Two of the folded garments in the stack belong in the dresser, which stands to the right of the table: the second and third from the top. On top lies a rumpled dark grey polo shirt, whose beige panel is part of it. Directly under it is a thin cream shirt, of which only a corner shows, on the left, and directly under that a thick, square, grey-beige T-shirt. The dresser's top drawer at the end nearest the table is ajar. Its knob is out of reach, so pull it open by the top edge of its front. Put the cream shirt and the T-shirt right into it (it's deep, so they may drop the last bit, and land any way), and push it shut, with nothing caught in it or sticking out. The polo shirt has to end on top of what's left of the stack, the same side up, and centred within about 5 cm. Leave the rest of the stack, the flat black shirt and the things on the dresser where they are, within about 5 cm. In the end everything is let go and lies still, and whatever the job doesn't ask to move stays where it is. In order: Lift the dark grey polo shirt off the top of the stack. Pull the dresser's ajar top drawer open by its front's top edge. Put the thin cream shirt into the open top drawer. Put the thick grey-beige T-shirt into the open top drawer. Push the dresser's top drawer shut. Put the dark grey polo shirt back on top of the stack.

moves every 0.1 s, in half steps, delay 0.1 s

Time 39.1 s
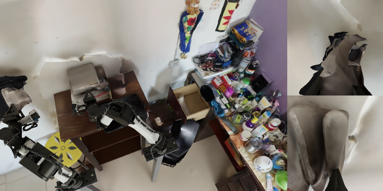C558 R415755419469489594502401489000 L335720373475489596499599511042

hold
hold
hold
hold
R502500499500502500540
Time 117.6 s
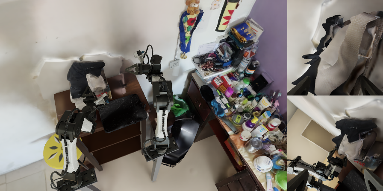C558 R476730440400500496497579562093 L417757423487487598510598514081

L507498498
L507496498
L506496499
L506494499
L506494499
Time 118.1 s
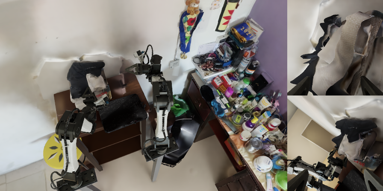C558 R476730440400500496497579562093 L417757423487488598509599514081

L504494499
L502494499
L502494500
L500494500
L500494500
L500494500
L500494500
L500494500
L498494500
L500494500
L500494500
L500494500
L503494486500498500500
L509494473496498499500
L511494462
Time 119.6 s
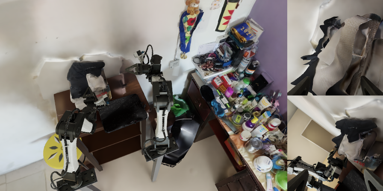C558 R476730440400500496497579562093 L419759422489490599509599511081

L510482459496498499500
L503476462499494498500
L499480461496492499500
L499488461494492499500
L500494459492492500500
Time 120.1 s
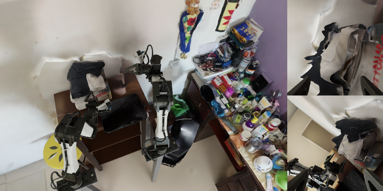C558 R476730440400500496497579562093 L423757414492492599509599509081

L499498461490492500500
L499500461488492499500
L496500458485492502500
L491504453481490503500
L477500451474492506500
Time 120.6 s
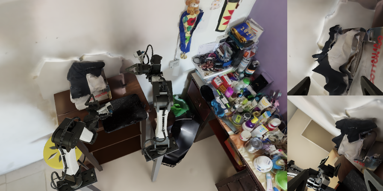C558 R476730440400500496497579562093 L426751405492490599510599511081

L465502450465494508500
L454514452455496514500
L452536453444500517500
L451562457434502519500
L455578458427506521500
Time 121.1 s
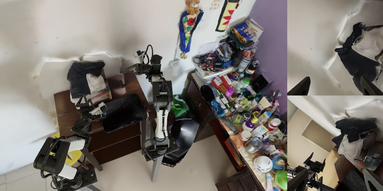C558 R476730440400500496497579562093 L418729393490482598512597519081

L475606475427506519500
L488632491428504517500
L499644504431504514500
L497634505439502514500
L493616502448500512500
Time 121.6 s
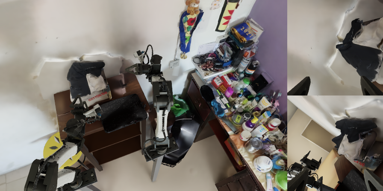C558 R476730440400500496497579562093 L416729390494492599508599509081

L492606500453498509500
L490604500453498509500
L492600500455498507500
L494592499457498508500
L499582498461498507500
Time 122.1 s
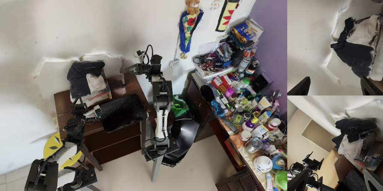C558 R476730440400500496497579562093 L415733390494498600506600502081

L499572498468500506500
L499560498472500505500
L499548498478500505500
L499542498481500503500
L499532498485500502500
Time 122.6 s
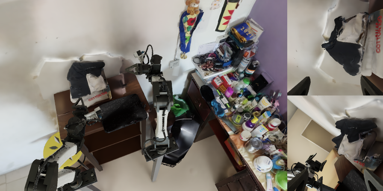C558 R476730440400500496497579562093 L415740390494508599504600492081

L499522498489500502500
L499512498
hold
hold
L502494500
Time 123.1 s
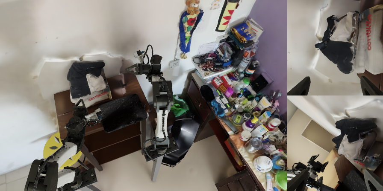C558 R476730440400500496497579562093 L415743389493514599503599486081

L502496500
L502496500
L500496500
L500496500
L502496500
L500496500
L500496500
L500496500
L500496500
L502496500
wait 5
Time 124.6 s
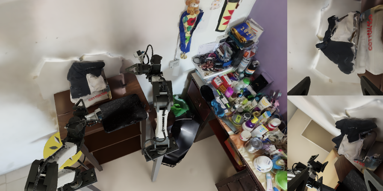C558 R476730440400500496497579562093 L415743389493513599504599487081

done
